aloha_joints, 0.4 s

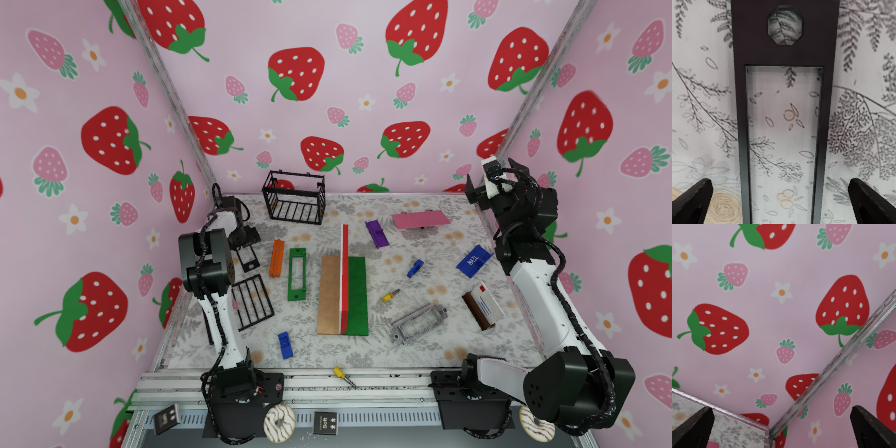R joints -7 69 60 14 -8 -34, 419 -334 423, 100 1 10, -5 -82 57, 92. L joints 11 126 93 -43 -5 -18, 460 408 23, 22 12 -97, 49 -87 0, 91. Camera -117 65 878, 62 -1 -78, -1 -100 0
[0.189, 2.202, 1.623, -0.743, -0.082, -0.306, 1.00, -0.128, 1.204, 1.055, 0.246, -0.136, -0.591, 1.00]

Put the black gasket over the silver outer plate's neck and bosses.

[0.195, 2.226, 1.622, -0.710, -0.071, -0.294, 1.00, -0.128, 1.204, 1.055, 0.246, -0.136, -0.591, 1.00]
